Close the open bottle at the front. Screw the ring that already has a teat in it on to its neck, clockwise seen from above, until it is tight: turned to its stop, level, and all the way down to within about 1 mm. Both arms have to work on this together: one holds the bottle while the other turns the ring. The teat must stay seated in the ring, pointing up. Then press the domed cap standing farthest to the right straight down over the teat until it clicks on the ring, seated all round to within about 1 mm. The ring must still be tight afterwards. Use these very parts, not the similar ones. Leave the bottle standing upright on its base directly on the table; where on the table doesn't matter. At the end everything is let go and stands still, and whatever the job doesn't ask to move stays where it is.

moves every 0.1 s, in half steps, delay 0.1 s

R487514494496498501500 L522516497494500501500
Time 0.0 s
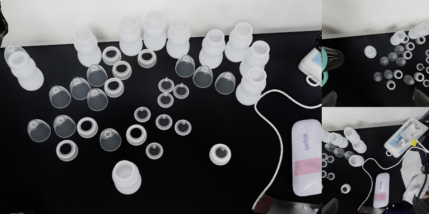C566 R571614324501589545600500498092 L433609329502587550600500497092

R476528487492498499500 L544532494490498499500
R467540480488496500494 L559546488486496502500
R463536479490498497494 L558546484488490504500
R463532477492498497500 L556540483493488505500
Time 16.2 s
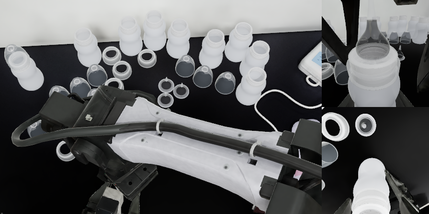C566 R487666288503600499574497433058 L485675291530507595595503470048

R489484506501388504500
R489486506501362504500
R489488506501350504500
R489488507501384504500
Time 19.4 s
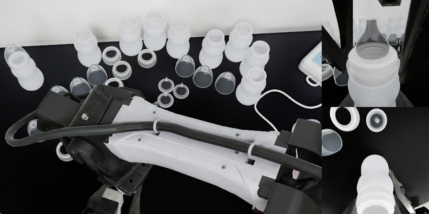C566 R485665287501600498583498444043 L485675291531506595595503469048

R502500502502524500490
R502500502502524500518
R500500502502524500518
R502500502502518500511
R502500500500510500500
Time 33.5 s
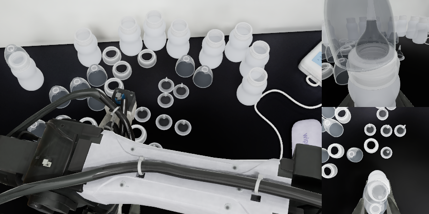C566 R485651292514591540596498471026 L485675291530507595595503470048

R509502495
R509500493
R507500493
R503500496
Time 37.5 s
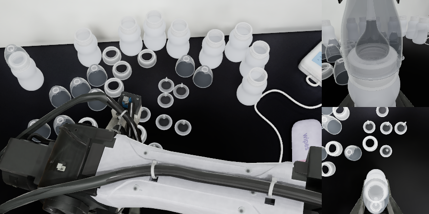C566 R486653290511592538596500472032 L485675291530507595595503470048

R501500510
R502498512503502496500
R500500500500500500500
hold
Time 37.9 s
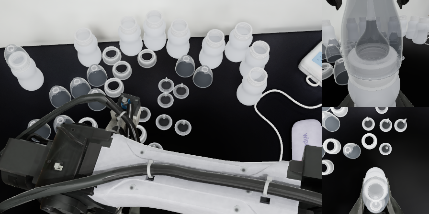C566 R486653290512592537596498472032 L485675291530507595595503470048

hold
hold
R502478500 L500500500500500500540
R504454499 L500500500500500500540
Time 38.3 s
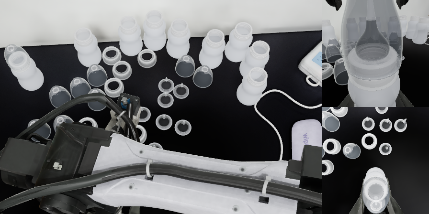C566 R486653290513592536596498472032 L485675291530507595595503470056

R509430509 L500500500500500500527
R516422518 L500498500502500500505
R519438520
R534446530 L500494502498498500500
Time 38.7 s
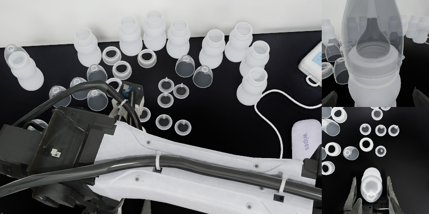C566 R489644292515592536596496471032 L485676291530507595595503470091

R551452536 L501490504496494501500
R550460532 L502490504494494499500
R552468528 L508476503483490496500
R554478525499494496500 L511462505471484498500
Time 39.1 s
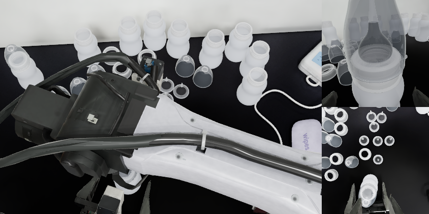C566 R495637297510592537595501470032 L484674291527510596596508472091

R544490516499494494500 L510450497463488497500
R529494504499494496500 L510448487458496499500
R516500496499494496500 L505454475460506503500
R514500496 L506462469465512507500
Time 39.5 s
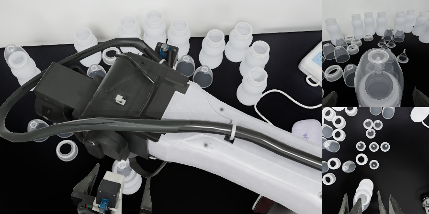C566 R499636300511592537596500471032 L483664291523527593597504475091

R514500496 L506476471471514506500
R514500496 L508480471476516503500
R510500499 L506482471480518505500
R506498499 L507482473484516504500
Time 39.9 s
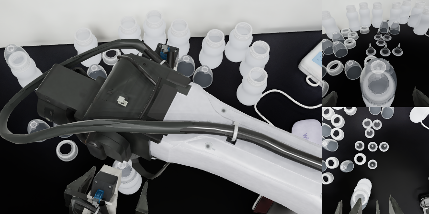C566 R500636300512592537596499472032 L483661287528539588595503469091

R504500499 L507482477486514502500
L504480483488512502500
L500480486488510500500
L498478488488510502500
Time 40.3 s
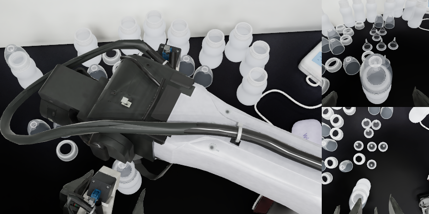C566 R501636299512592537596499472032 L482659285533545583592503462091

L500480488490508501500
L505484489494508499500
L507488491496506499500
L507488495
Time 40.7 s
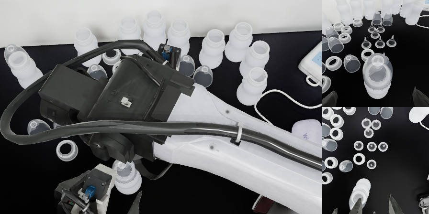C566 R501636299512592537596499472032 L481658284535548580591502459091

L505488495
L505488495
L505488495
L508490497
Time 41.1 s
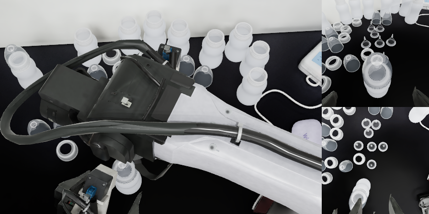C566 R501636299512592537596499472032 L481658283535549580591503458091

L504492498
L502496500
hold
hold
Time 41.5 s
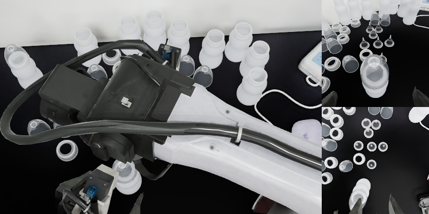C566 R501636299512592537596499472032 L482657283536549579591502458091

hold
hold
hold
hold
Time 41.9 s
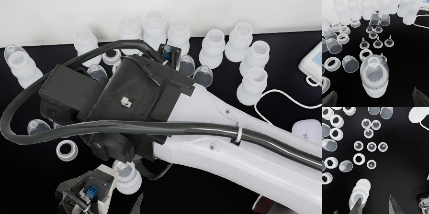C566 R501636299512592537596499472032 L482657283536549579590503458091

hold
hold
hold
hold
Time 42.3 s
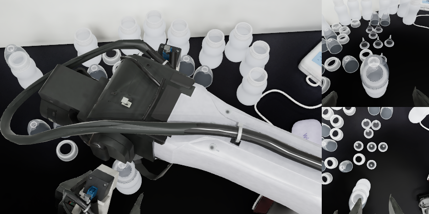C566 R501636299512592537596499472032 L482657283536549579590503458091

hold
hold
hold
hold
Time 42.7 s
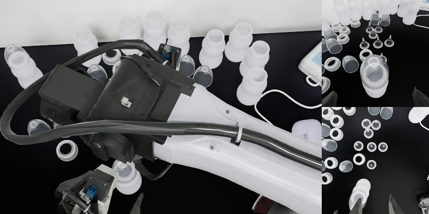C566 R501636299512592537596499472032 L482657283536549579590503458091

done
